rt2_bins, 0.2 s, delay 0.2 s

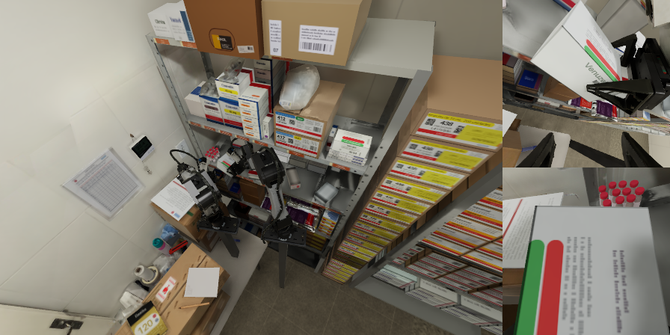R 326 171 94, 19 78 -60, 92 -36 -18, 82. L 225 222 130, 67 -44 -60, -5 -83 55, 65. Camera -394 -204 1078, 58 21 -78, 21 -97 -11

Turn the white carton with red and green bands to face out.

0 140 134 121 115 123 125 44 136 139 115 148 121 126 81
